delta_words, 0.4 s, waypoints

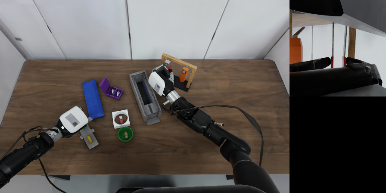R 102 711 524, 44 30 85, -89 4 45, 29, tips -46 135 168, -43 178 166, -39 123 101, -55 122 97, -76 121 92. L -278 799 285, -14 97 21, 83 0 55, 26, tips 29 135 175, 27 176 174, 27 120 107, 46 120 106, 66 124 106. Camera 828, 0 88 47, 100 0 0

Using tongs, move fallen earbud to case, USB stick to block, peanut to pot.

R down 1 open 23t498492502i499508501l500500500 L right 2 down 4 near 1 ccw 1 close 13t499504498i499495499m500500500
